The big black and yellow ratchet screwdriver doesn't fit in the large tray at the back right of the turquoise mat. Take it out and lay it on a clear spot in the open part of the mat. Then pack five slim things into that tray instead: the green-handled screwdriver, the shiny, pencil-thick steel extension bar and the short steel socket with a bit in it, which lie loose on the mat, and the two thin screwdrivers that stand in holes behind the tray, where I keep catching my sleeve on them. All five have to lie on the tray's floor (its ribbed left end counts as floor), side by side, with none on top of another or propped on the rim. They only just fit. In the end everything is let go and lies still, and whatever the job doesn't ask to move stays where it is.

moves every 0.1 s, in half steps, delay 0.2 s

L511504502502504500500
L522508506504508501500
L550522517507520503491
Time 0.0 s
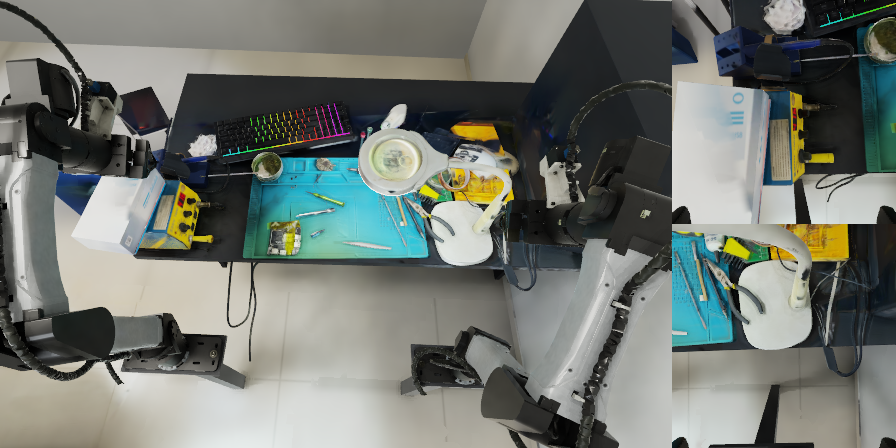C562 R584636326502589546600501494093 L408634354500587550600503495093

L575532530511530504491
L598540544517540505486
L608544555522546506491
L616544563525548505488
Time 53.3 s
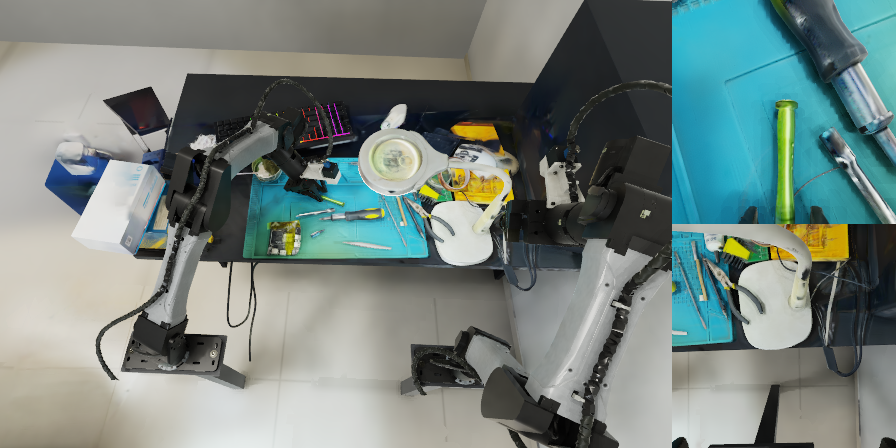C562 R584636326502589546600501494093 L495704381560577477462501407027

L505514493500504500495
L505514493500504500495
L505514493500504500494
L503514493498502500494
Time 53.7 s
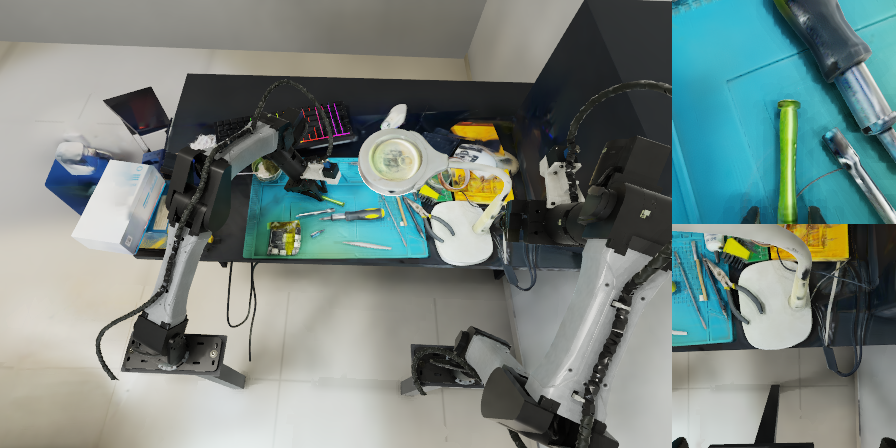C562 R584636326502589546600501494093 L495705381560577477463501407024

L502510498498502500494
L500510498500502500494
L500490502504500497494
L503472506506500497495
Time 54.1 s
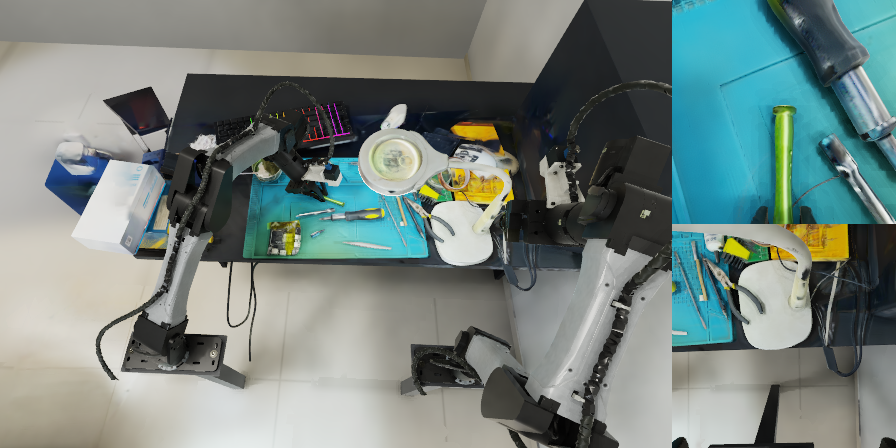C562 R584636326502589546600501494093 L495705381560577476462501408016

L503454507509500494495
L504438511513500493495
L505428513515500493495
L507420513517500493495
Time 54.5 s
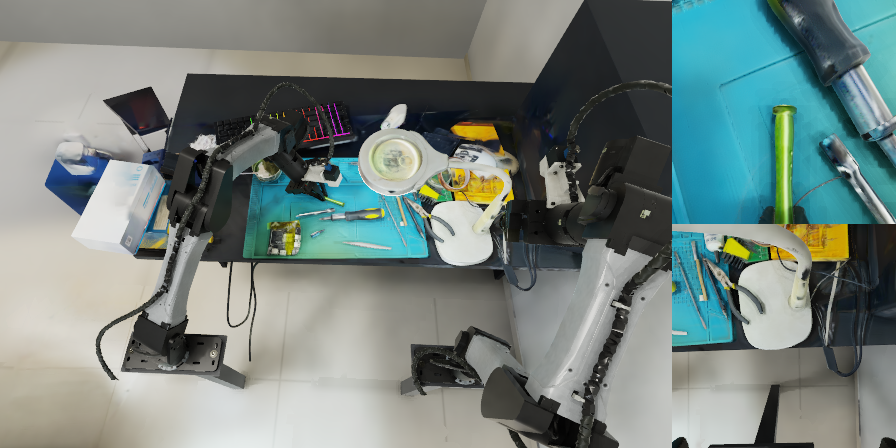C562 R584636326502589546600501494093 L495706381560577476462502408010

L514422518519498490507
L521424523519496490500
L549434542520486490500
L575442561522476490500
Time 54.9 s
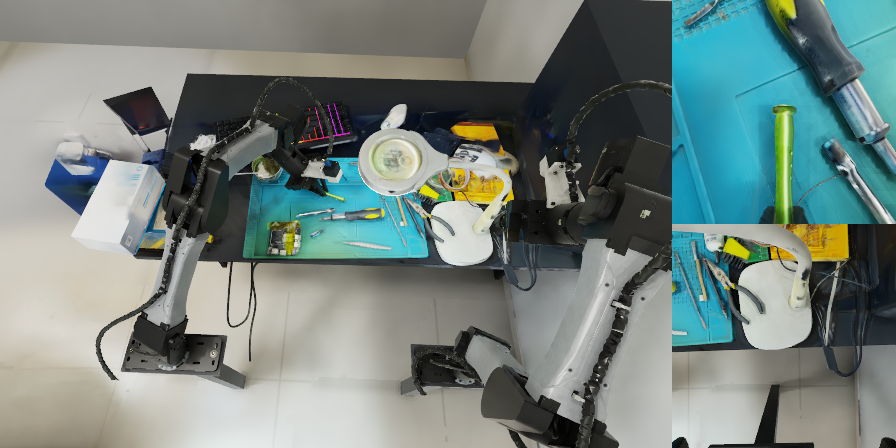C562 R584636326502589546600501494093 L496701381561576479462506408010

L606442586528464488500
L623452603530454488500
L621474609526450489500
L610494607520448490500
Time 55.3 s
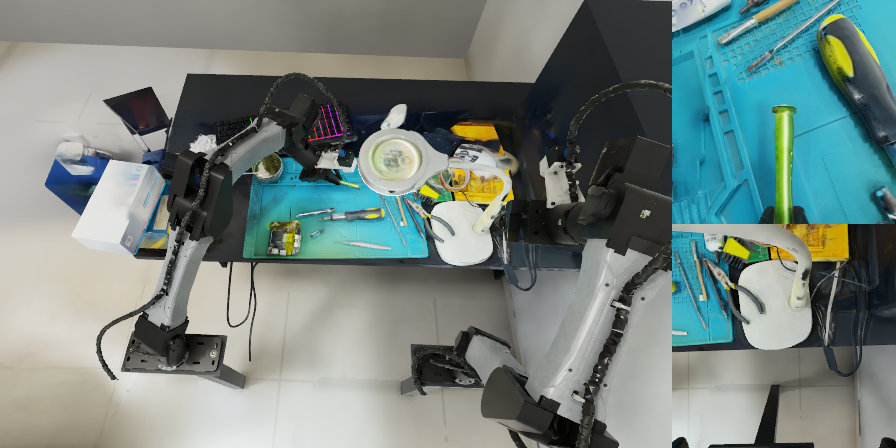C562 R584636326502589546600501494093 L508693387566574492470517406010

L574520590513454495500
L547532575508462498500
L518528554504472501500
L508518543504480501500
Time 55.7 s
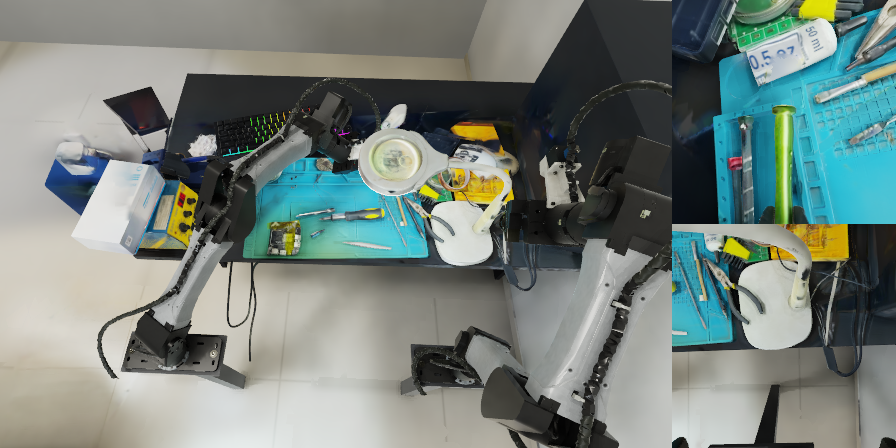C562 R584636326502589546600501494093 L525695398569572510487526404010

L500502533506486501500
L502488530508488498500
L499484527508490498500
L499484527509492496500
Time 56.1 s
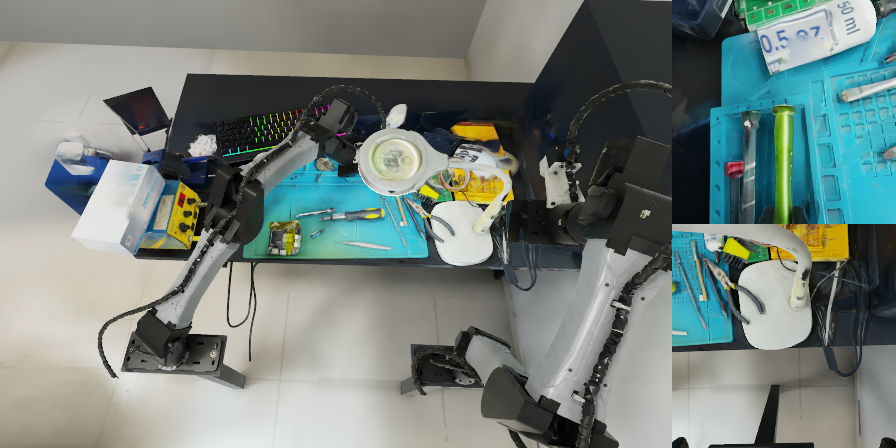C562 R584636326502589546600501494093 L526701400566574513493524403010

L501484526509492496500
L501484524509492496500
L502486520508494498500
L501488514506496499500
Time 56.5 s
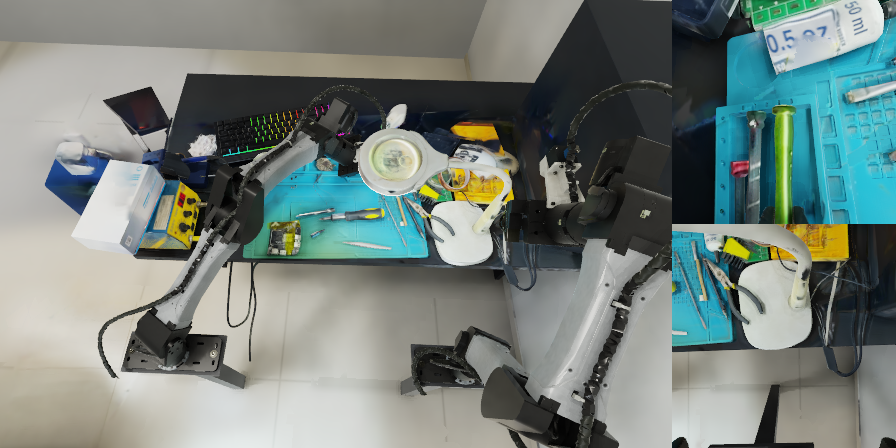C562 R584636326502589546600501494093 L527700401566573515494525403010

L500490508
L501490506
L503490504
L502492502
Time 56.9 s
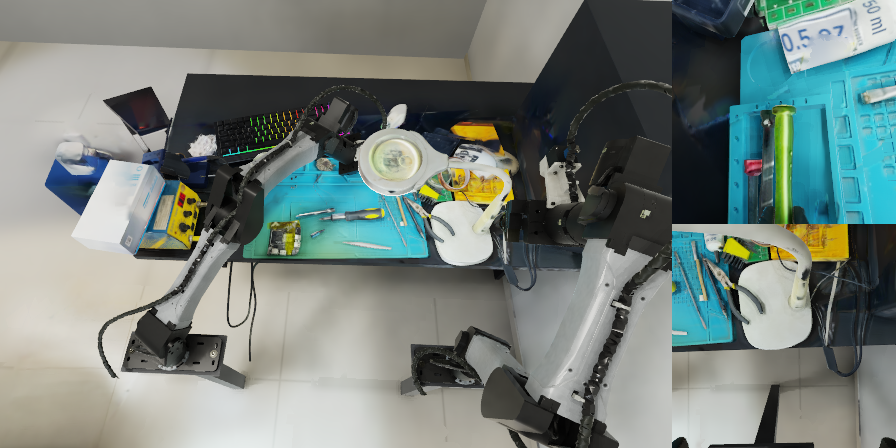C562 R584636326502589546600501494093 L527700403566573518496527404010

L502492500
L500494500
hold
hold
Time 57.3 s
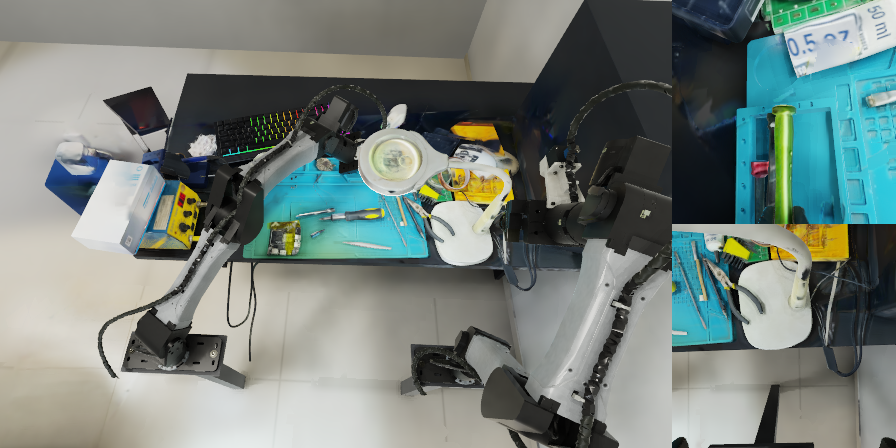C562 R584636326502589546600501494093 L527699403566572519496528404010

L498510498498500500500
L493522497496500503500
L493530497494500503500
L493538495494500503500
L493536495494500503500
L493536495494500503500
L493532495494500503500
L493532495494500503500
L493532495494500503500
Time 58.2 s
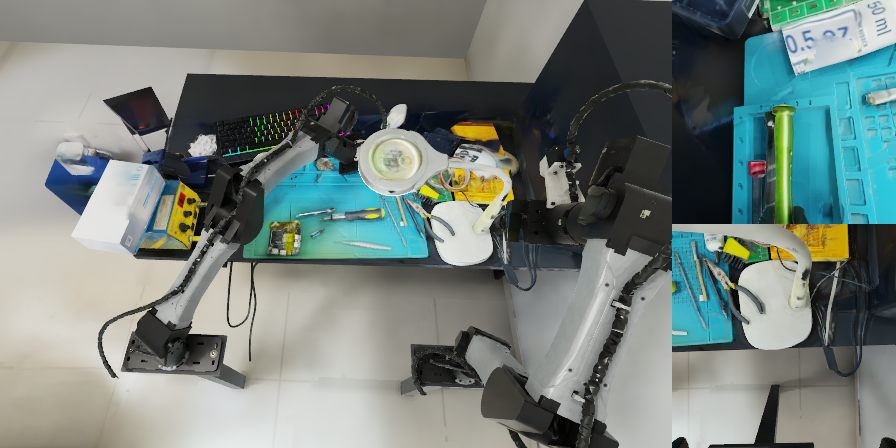C562 R584636326502589546600501494093 L527700403566572518496528404010

L493528495494500503500
L496520499
L496516501
L498512500498500500514
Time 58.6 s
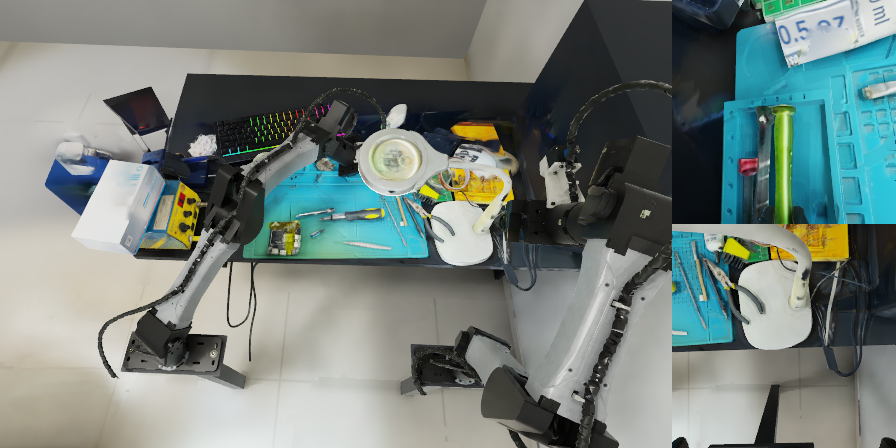C562 R584636326502589546600501494093 L526702403566573517496526404010

L498504500498500500507
hold
hold
hold
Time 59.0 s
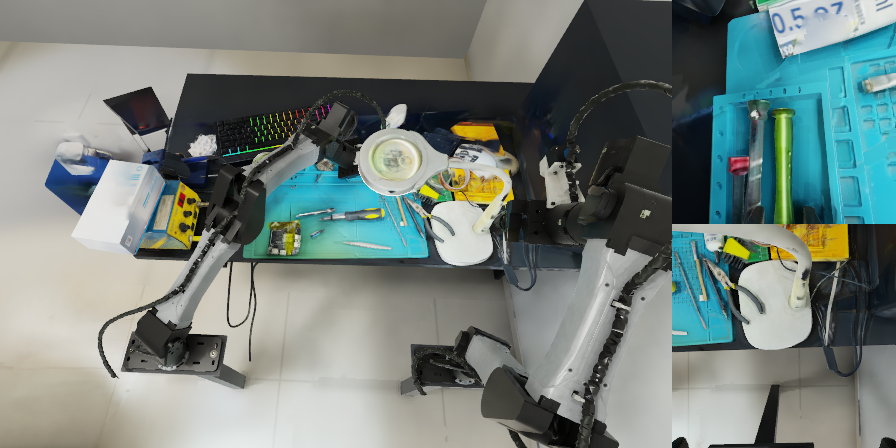C562 R584636326502589546600501494093 L526704403565574517496525403019

hold
hold
hold
hold
hold
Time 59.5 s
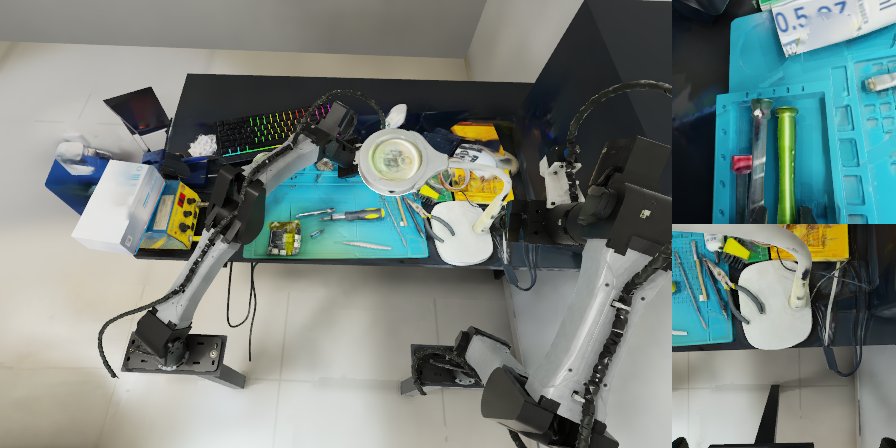C562 R584636326502589546600501494093 L526704403565574517496525403018

hold
hold
hold
hold
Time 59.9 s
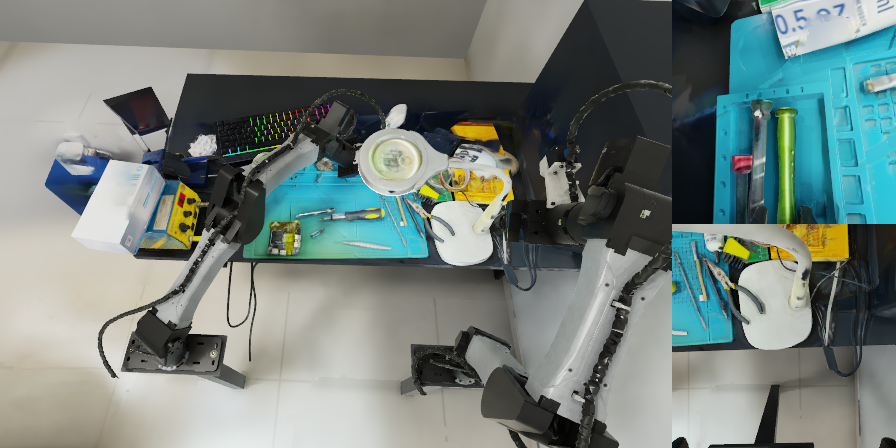C562 R584636326502589546600501494093 L526704403565574516496525403018

hold
L502484502504500497500
L503468504506500497500
L503454506507500495500
L505438507511500494500
L505426507513500491500
L506414509515500491500
L505398507516500489500
L503382506518500488500
L495384493516498489500
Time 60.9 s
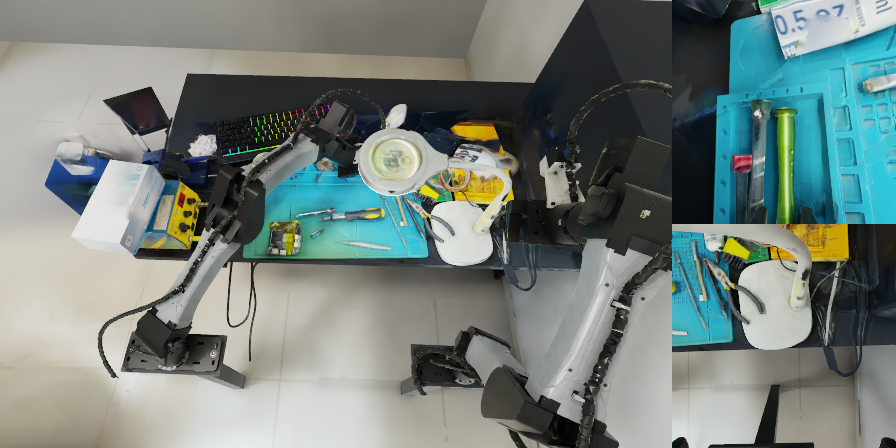C562 R584636326502589546600501494093 L526703403565574516496525403018

L484398481511498492500
L471418463507496495500
L465428458505494495500
L455438445503490495505
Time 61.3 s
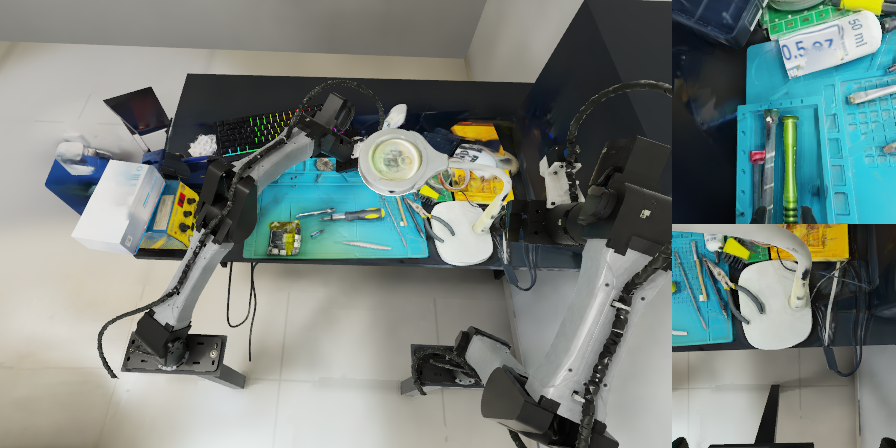C562 R584636326502589546600501494093 L524694400567572518497527404018

L453432446503488495505
L448434439503488495506
L443436436503486495500
L432448423502484498500
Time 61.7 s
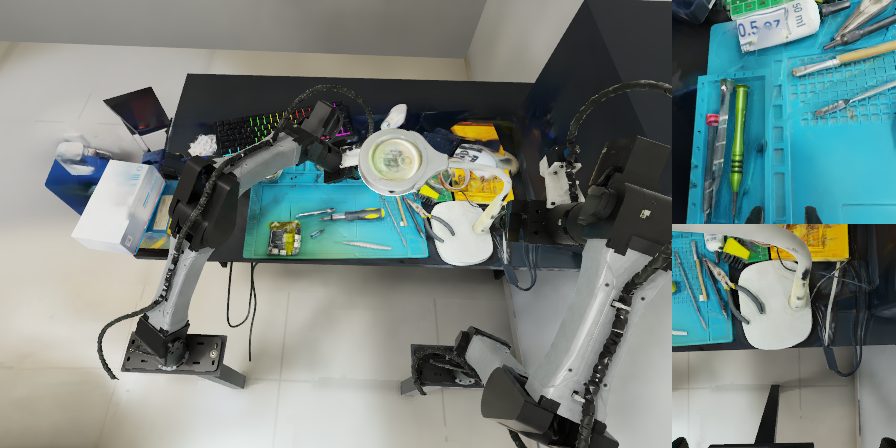C562 R584636326502589546600501494093 L516692389564575515499520402022

L427458416498484500500
L422472411496482501500
L419484408494482503500
L422506411491482506500
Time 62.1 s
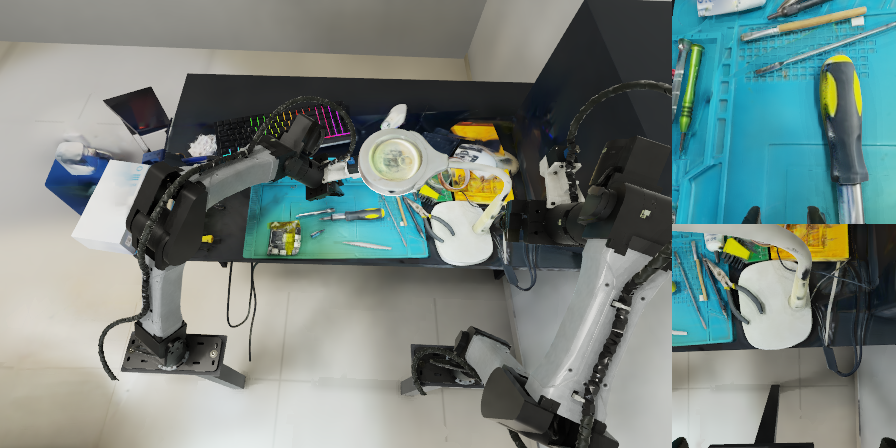C562 R584636326502589546600501494093 L505689374562577514504514401024

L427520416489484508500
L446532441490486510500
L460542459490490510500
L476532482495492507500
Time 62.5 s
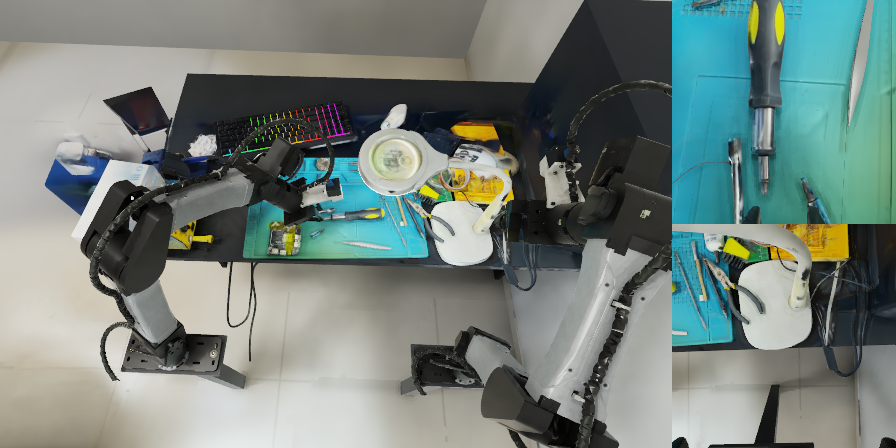C562 R584636326502589546600501494093 L492692358557582510511504401024

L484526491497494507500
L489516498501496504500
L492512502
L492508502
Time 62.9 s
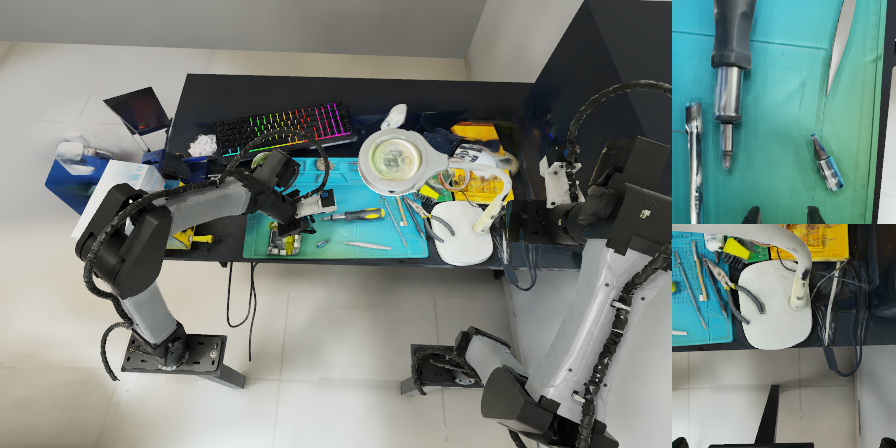C562 R584636326502589546600501494093 L489697354554584506514499401024

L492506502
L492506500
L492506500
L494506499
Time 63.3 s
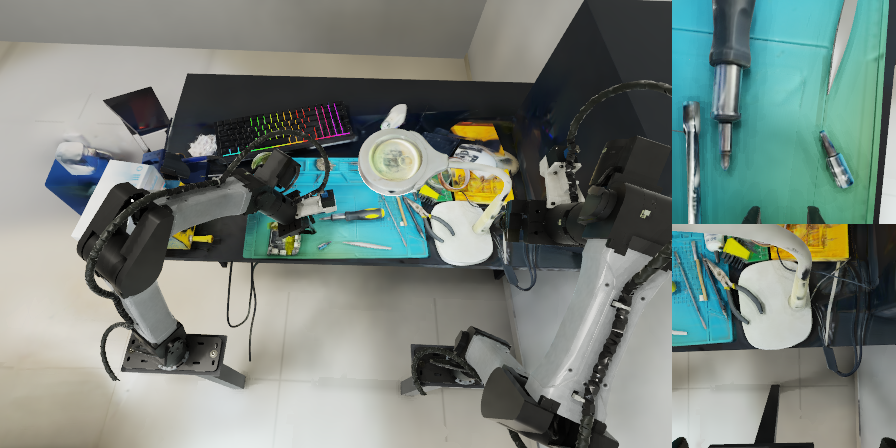C562 R584636326502589546600501494093 L489697354554584506514499401024

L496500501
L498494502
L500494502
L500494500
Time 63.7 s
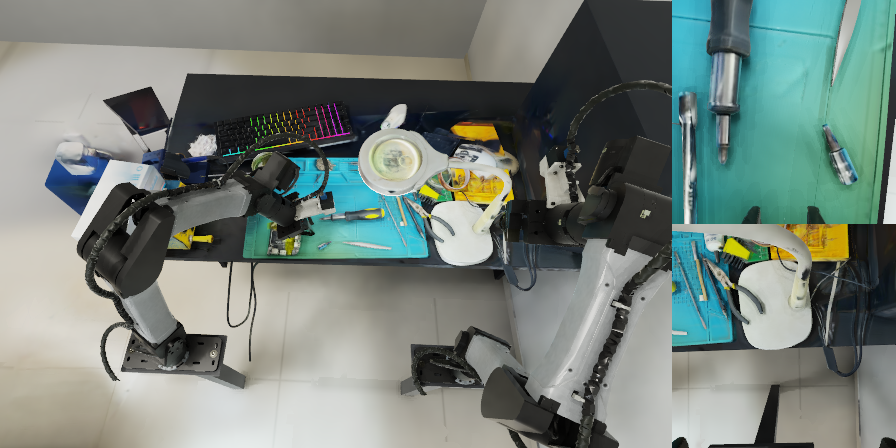C562 R584636326502589546600501494093 L488699354552585507515499401024

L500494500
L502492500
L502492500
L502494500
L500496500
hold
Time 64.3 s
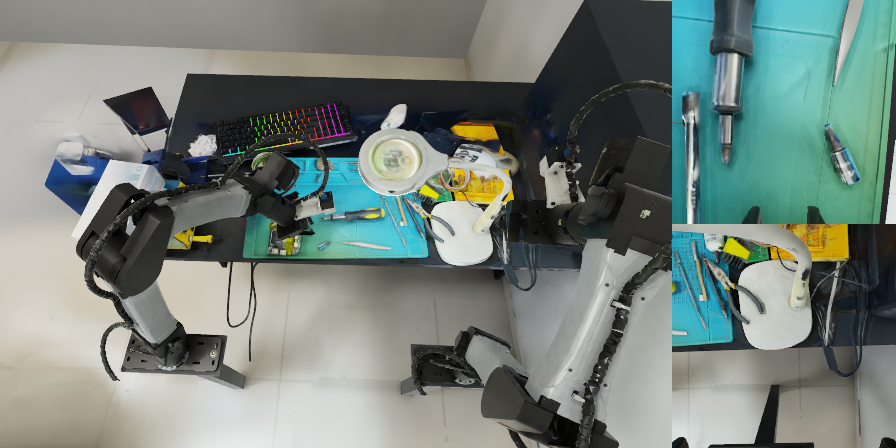C562 R584636326502589546600501494093 L488699354552585508515500401024

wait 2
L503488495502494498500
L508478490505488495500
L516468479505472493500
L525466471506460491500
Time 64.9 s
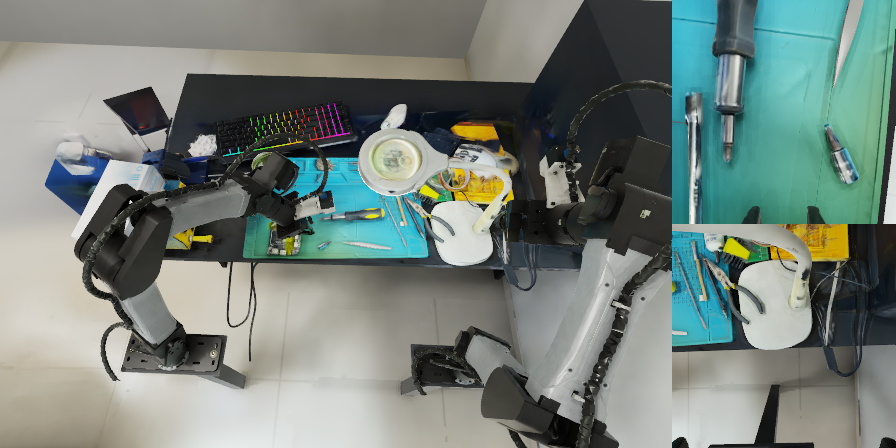C562 R584636326502589546600501494093 L488698354553584509516500401024

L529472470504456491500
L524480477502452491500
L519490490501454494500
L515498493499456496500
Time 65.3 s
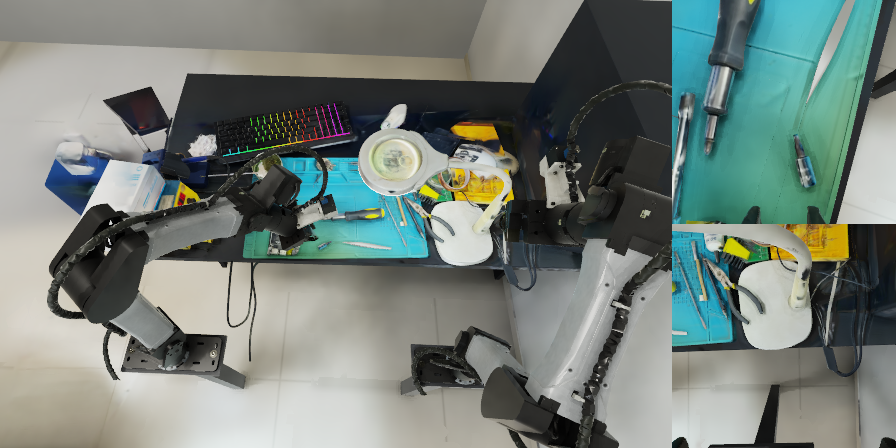C562 R584636326502589546600501494093 L490693348554582518528502404024

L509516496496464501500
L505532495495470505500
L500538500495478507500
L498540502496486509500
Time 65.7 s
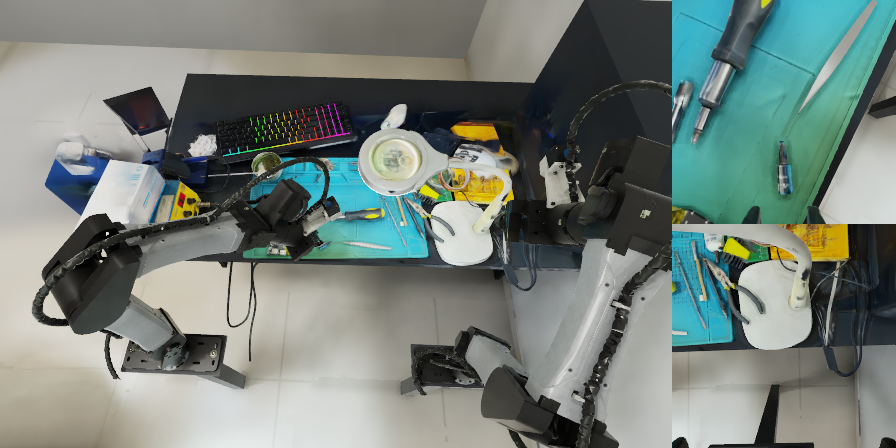C562 R584636326502589546600501494093 L493693344550582527547501412024

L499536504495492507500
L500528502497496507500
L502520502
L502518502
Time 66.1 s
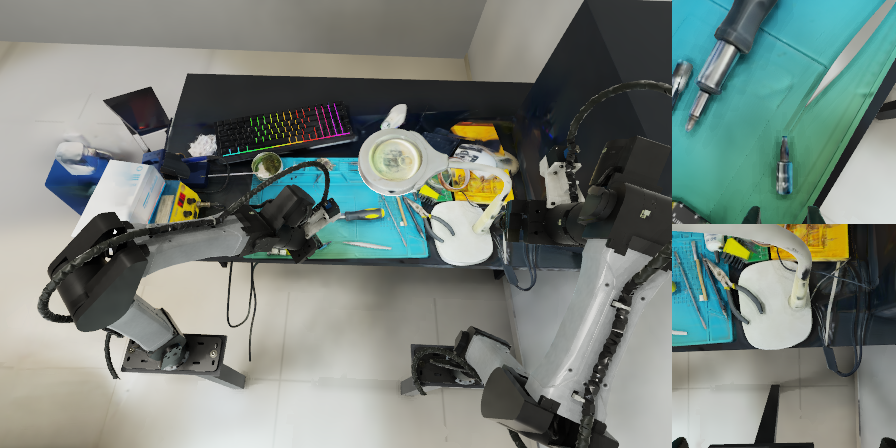C562 R584636326502589546600501494093 L492696344546584529553500415024

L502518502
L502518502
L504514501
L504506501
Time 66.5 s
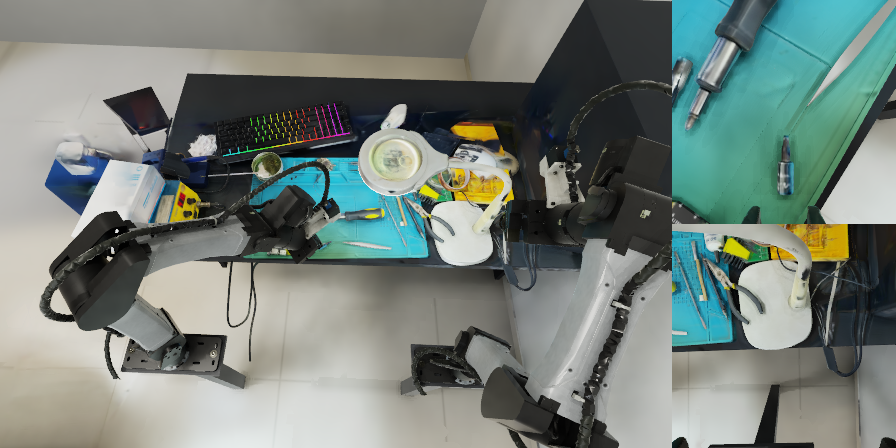C562 R584636326502589546600501494093 L492697344545584529554500416024

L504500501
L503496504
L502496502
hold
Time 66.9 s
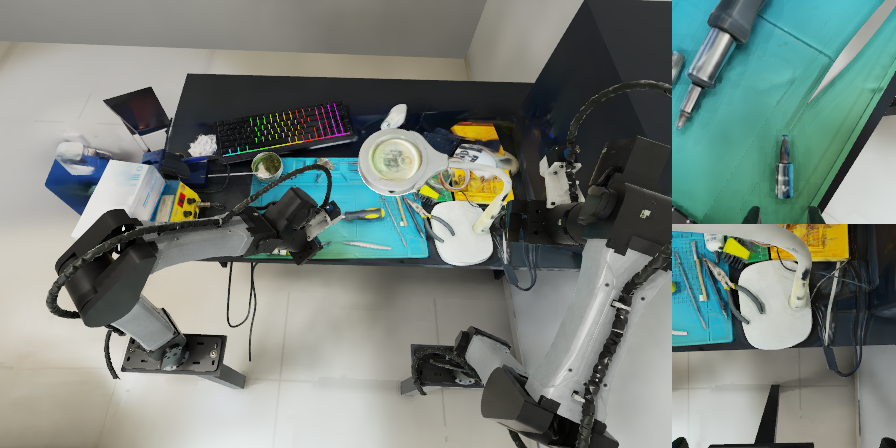C562 R584636326502589546600501494093 L492698344544585528554500416024

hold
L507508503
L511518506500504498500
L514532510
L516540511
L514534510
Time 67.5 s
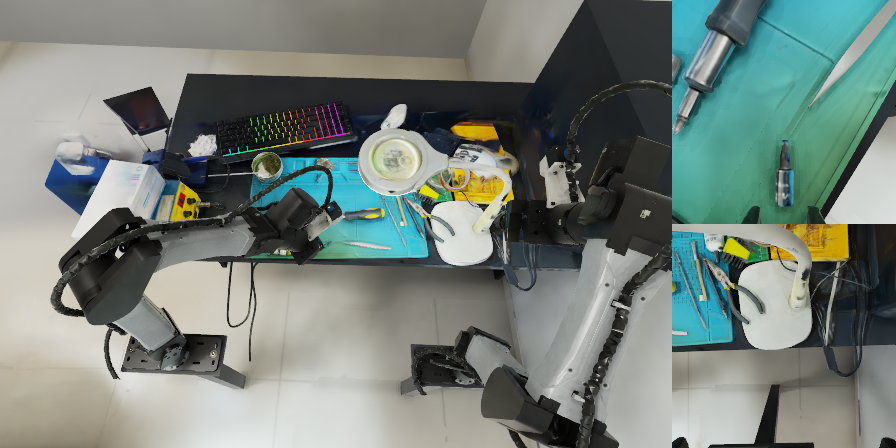C562 R584636326502589546600501494093 L493700345544585528554500416024

L511528506
L507514503
L504508499
L499508496
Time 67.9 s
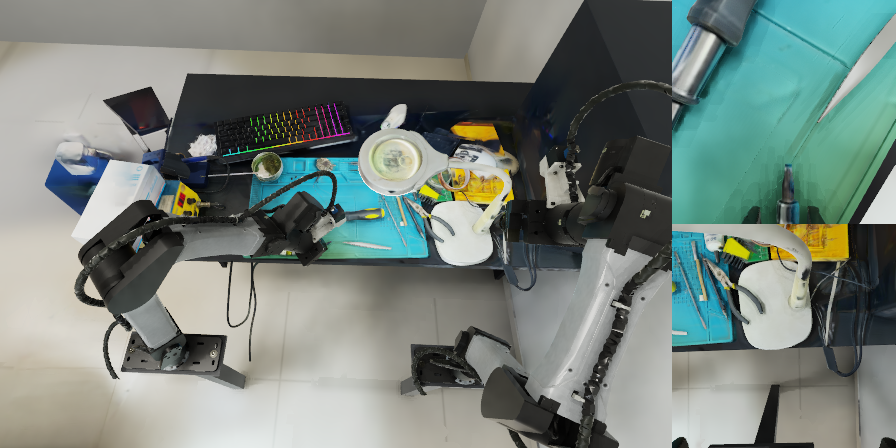C562 R584636326502589546600501494093 L495705346544585529554500416024

L497510494
L497510493498504502495
L495512493498504502495
L495510493498504502494
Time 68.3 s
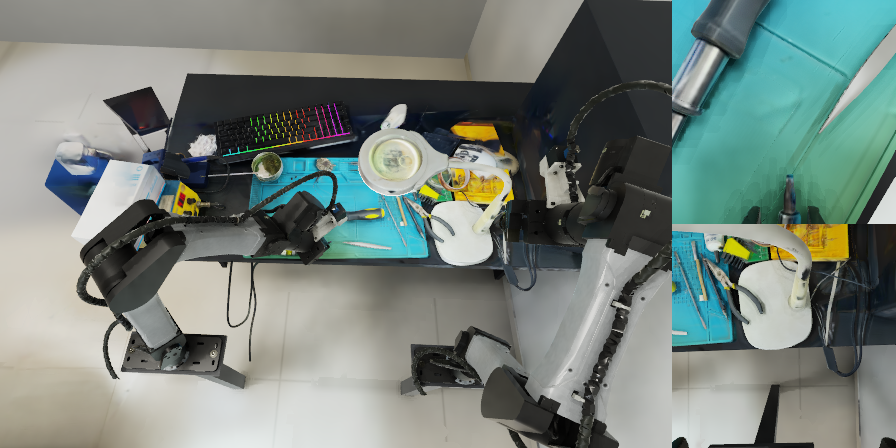C562 R584636326502589546600501494093 L496705347546584530554501416024

L497508493498504500494
L499504496500502500494
L497504496498500500494
L500486500502500498495
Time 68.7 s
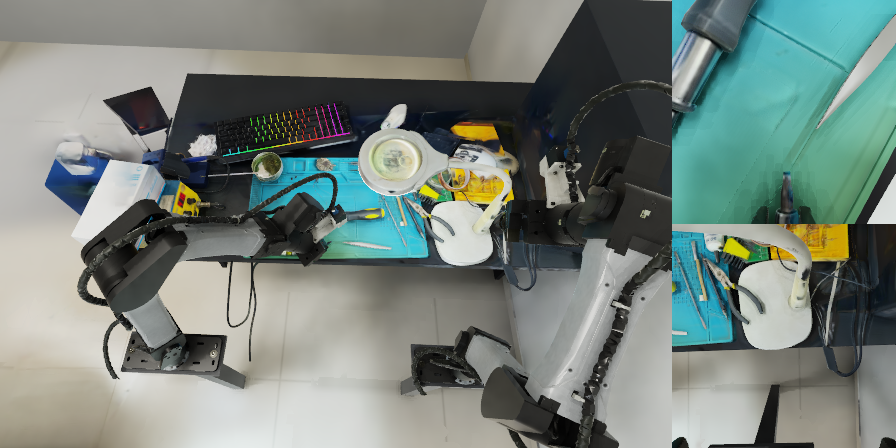C562 R584636326502589546600501494093 L496706346546584529552501415015

L502468502505500495495
L505452505508500490495
L507436507510500488495
L508432509512500486495
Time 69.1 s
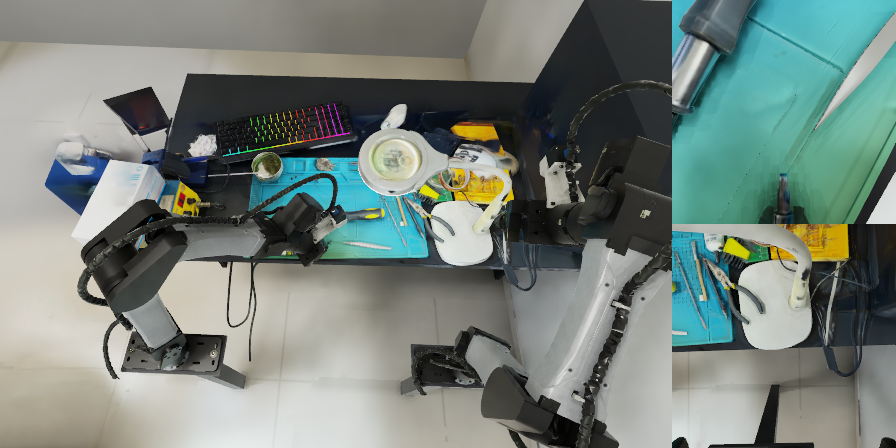C562 R584636326502589546600501494093 L496706346546584529552501415010

L508436509510500488507
L509444515510502490500
L510446522511504492500
L521444555515512495500
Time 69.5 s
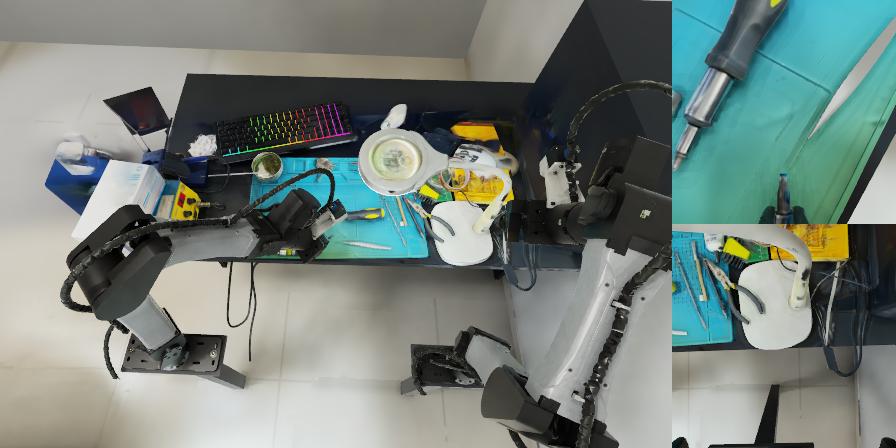C562 R584636326502589546600501494093 L497699347551580532552501414010

L531438590520520498500
L540438627525528501500
L540456635526536507500
L536472625523540512500
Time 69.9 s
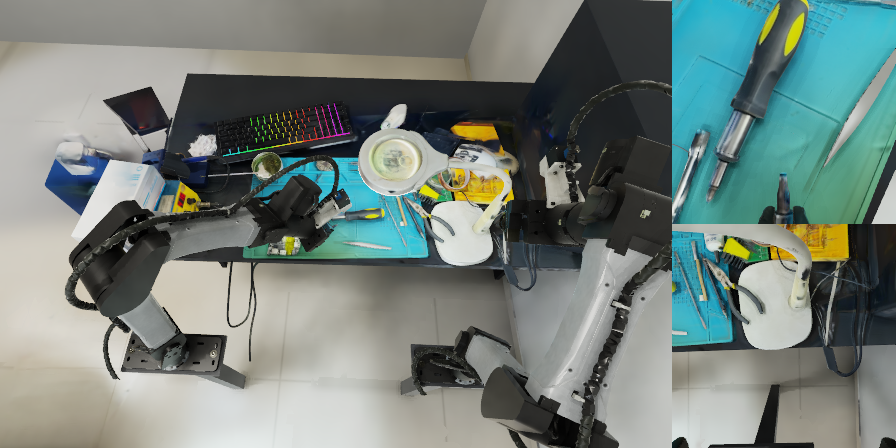C562 R584636326502589546600501494093 L500694355554577533546506411010

L535478618523542514500
L533482608521542514500
L529484600521540512500
L524490591517538513500
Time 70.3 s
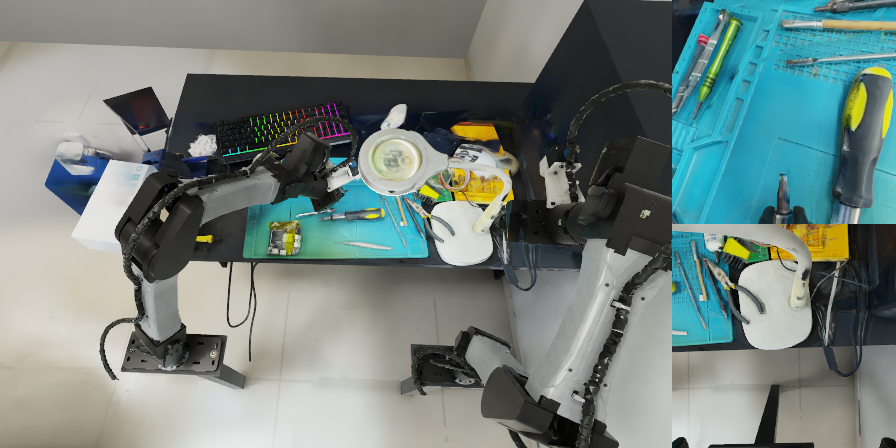C562 R584636326502589546600501494093 L507690377556576533530519407010

L520494584514534512500
L517498576512530512500
L515498566512528510500
L511506555508524511500
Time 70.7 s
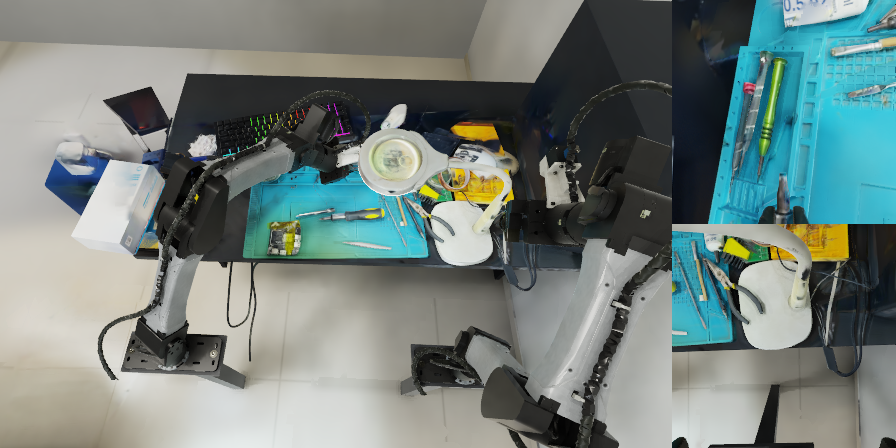C562 R584636326502589546600501494093 L513690394558575531513530405010

L507510546504522509500
L500524531500516510500
L494538520494512509500
L489538504491508508500
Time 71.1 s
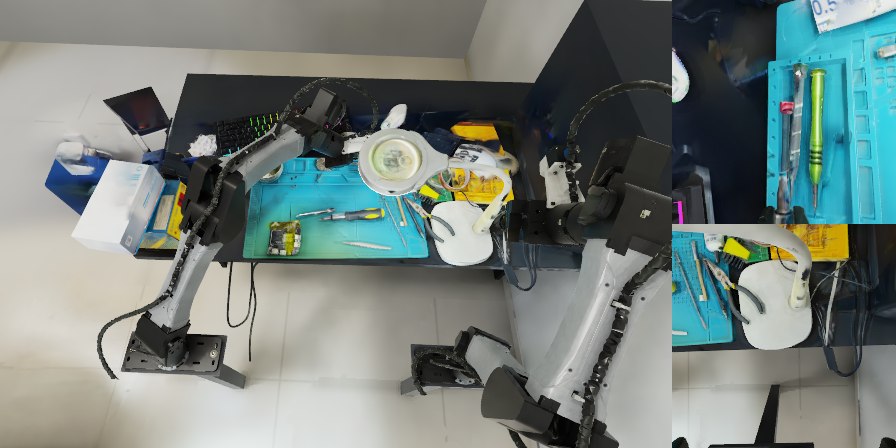C562 R584636326502589546600501494093 L517691405558576530500536407010

L490532502491504506500
L489514498493502503500
L494496503
L495486505
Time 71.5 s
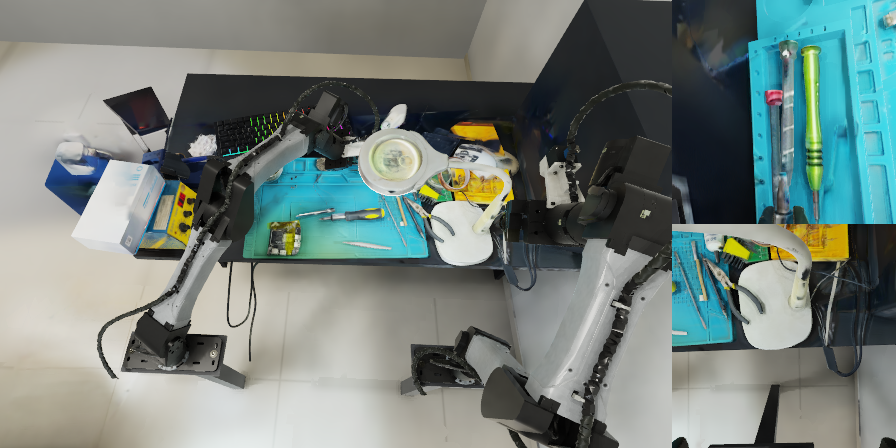C562 R584636326502589546600501494093 L516699406556579525494533406010

L495486507
L495490505
L495490505
L495490505
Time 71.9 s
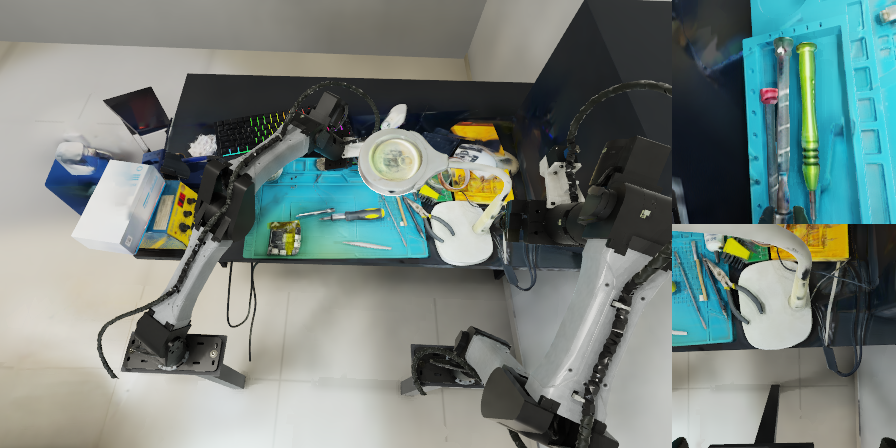C562 R584636326502589546600501494093 L516699406555580524494533406010

L497494505
hold
hold
L502506498
